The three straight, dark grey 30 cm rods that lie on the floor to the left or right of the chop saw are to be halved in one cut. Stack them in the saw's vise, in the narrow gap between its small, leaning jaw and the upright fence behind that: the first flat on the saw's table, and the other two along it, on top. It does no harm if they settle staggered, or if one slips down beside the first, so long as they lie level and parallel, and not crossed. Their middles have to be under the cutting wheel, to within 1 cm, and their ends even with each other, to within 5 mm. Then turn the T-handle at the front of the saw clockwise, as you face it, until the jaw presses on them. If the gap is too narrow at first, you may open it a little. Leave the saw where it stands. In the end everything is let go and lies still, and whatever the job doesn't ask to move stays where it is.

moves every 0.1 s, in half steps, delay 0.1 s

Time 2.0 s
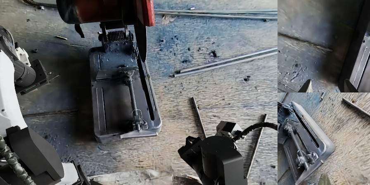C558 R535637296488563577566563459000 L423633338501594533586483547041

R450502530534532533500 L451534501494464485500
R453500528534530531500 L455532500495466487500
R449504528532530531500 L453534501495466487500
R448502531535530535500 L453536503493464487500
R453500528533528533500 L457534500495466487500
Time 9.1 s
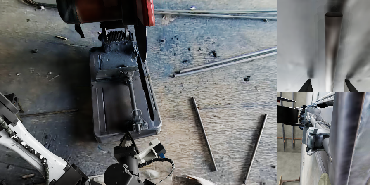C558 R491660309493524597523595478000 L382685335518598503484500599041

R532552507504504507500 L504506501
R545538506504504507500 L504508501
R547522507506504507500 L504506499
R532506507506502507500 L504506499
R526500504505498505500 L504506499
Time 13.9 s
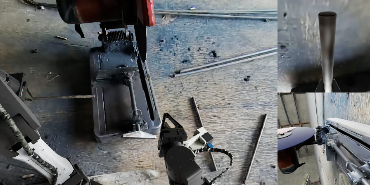C558 R521637313489528595498596471039 L407655339516598514495486599010

R488532511455486502500 L571460506518496498491
R489514515458488506500 L573458514520498499491
R491496531461492507500 L587458512521498501491
R489496521469492507500 L571456512520498499491
R488504517466492506500 L567458513520496499491
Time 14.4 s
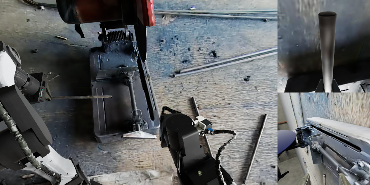C558 R521640319486552584500585448039 L423654340518597516498484599010

R490510519462494505500 L569460515522496499491
R491502531460496505500 L586464515522498499491
R490500519471496507500 L569462513520498499491
R491502514468496505500 L563460514520494499491
R493506516465496506500 L565462515520494499491
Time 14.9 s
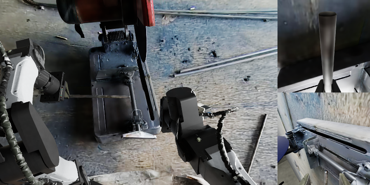C558 R521640326484566574499575433039 L438653341518596520500479598010

R495500530462498505500 L581464514522496499491
R494502518468498505500 L562462512520496497491
R493504512466498506500 L559462513520494499491
R493506512462498505500 L560462519522492499491
R496500526460498505500 L578464519522496499491
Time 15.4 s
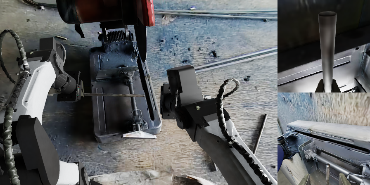C558 R522639334483577562498562422039 L452653342518595524502475597010

R496504511466498504500 L559462515522496497491
R496510499468498503500 L556462520522492497491
R495510495466498504500 L560462521522492499491
R493506506468498503500 L575460521524496498491
R497506503472498503500 L560460519524496496491
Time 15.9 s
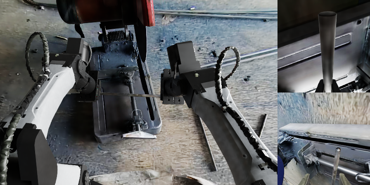C558 R522638341483585549496549413039 L467653344517595527505472596010

R496510491476498502500 L544460520523492494491
R496508482480498503500 L536460520521490495491
R494506485484498502500 L538458520521492495491
R495504489486498501500 L537458518521496495491
R494504493488498503500 L527460520519496495491
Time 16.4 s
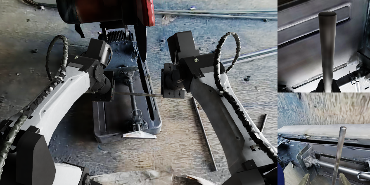C558 R523638342482589542496542409039 L477653344517594531506468595010

R494504493488498503500 L522460522519496493491
R494506493490498502500 L520460522517496494491
R492504494490498502500 L520462522517496494491
R492504494490498502500 L522462522517496494491
R492502494490498502500 L522458524519498493491
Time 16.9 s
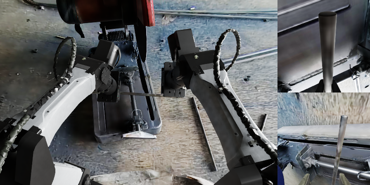C558 R523638343482590540496540408039 L481653344516593532506467594010

R494504493490498502500 L516456523519498493491
R494504491492498502500 L512458524517498494491
R494504491492498502500 L507458523517496492491
R494504491494498501500 L507458523517498492491
R495502495 L507454523517498492491
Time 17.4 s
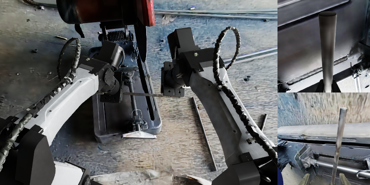C558 R522639343482591537496537407039 L483653344516593532505466594010

R497502497 L507454521517498492491
L505456521517498492491
L504464516515498494491
L502474508509500496491
L501486504
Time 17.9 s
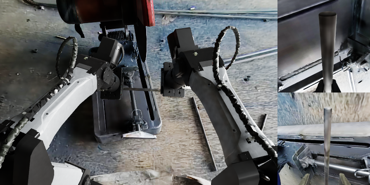C558 R522639342481591536496536407039 L484649347518591538504461592010

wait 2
L500504498
L500504498
L500504498
L500504498
L500504498
L500504498
L500504498
L500504498
R496514507 L500504498
R493526512
R495528512 L500504498
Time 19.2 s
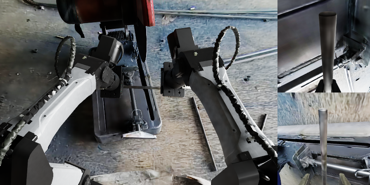C558 R522639343481591536496536407039 L484647347519590540504459591010

R496536511
R496536507
R496534507
R495532505
R493530506
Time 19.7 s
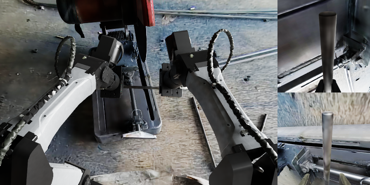C558 R521643345481591537496537407039 L484647347519590540504459591010

R495530503
R495530503
R494528501
R496524499
R495518497
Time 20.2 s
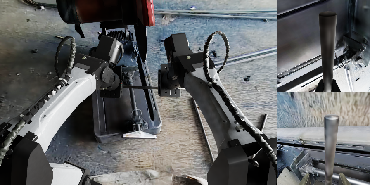C558 R521647347481591537496537407039 L484647347519590540504459591010

R497516495
R499514494
R499514494
R499514494
R499512494
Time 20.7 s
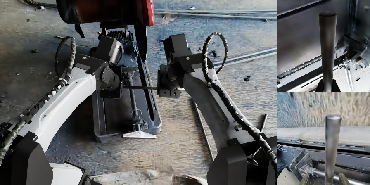C558 R520647347480591537496537407039 L484647347519590540504459591010

R499508496
R501504498
hold
hold
hold
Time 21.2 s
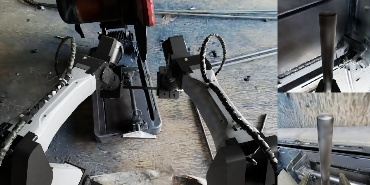C558 R520649346481591536496536407039 L484648347519590540504459591010

R502500500500502500461
R500500500500500500461
R500500500500500500484
R500498502500500500490
R500500502500500500490
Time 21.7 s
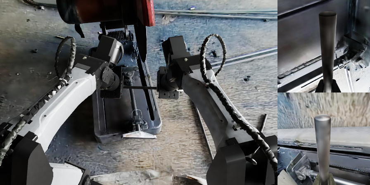C558 R520649346481591536496536407010 L484648347519590540503459591010

R500500502500500500490
L500500500500500500521
L500500498500500500521
L500500498500500500517
R498490500
R496484501
R496484501
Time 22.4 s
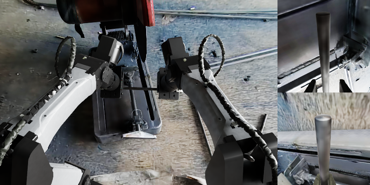C558 R521651346483592535496534406010 L484647347519590540503459591029

R496486501 L486488493500500500511
R496486501 L473476488500500500511
R499486502 L445466478496498501505
R499486502 L426460472492496500500
R499486502 L441466475492498500500
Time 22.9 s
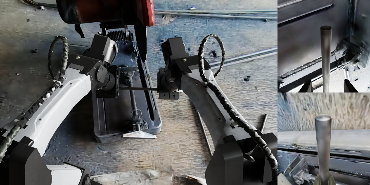C558 R521651346483592534496534406010 L479645346518590539501460591040

R499486515507496503490 L440480471485498499500
R501484529511494502490 L436494466477498499500
R502484536513490501490 L426498464473494500500
R505490554517486502490 L422500465473494500500
R510500568518482500490 L423506463469494499500
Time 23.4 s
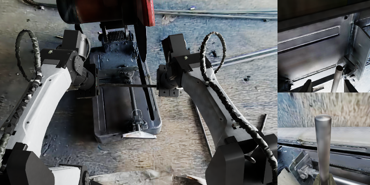C558 R520646349480590539498539408010 L462642342516594532493469595040

R510510576518480500490 L425508462469494497500
R508518586520478499490 L434506464470496497500
R506518587520476499490 L449502467474498496500
R504514585520476499490 L462500470479500497500
R501512564516482500490 L478498476485502497500
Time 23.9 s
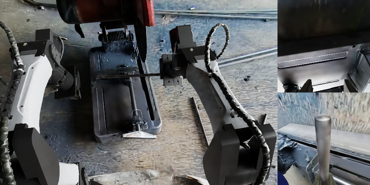C558 R522646361476586545506548413010 L449644339515597520485482597040

R496516554512486499490 L480498478487502497500
R495520546508490498490 L481498480487500497500
R493524549506492499490 L478498485487500499500
R496528536502494500490 L487498487489500498500
R498530527 L493498487491502498500
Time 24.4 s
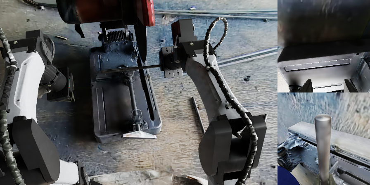C558 R522646370473582550512554417010 L444645337515598515484487598040

R499530523 L493496487491500498500
R500528525 L493496489491500498500
R500532525 L494496491494500499500
R500534525 L494496491494500499500
R499536523 L493496489494500499500
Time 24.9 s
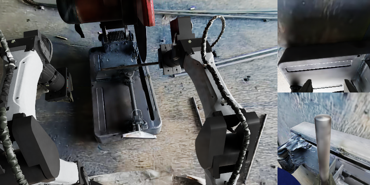C558 R521646374472582551512555418010 L443645336516598514484489598040

R500532516 L495496489494500499500
R503530512 L496496491494500499500
R502528508 L498496490494500499500
R502526508 L498496490494500499500
R502528508 L498498492
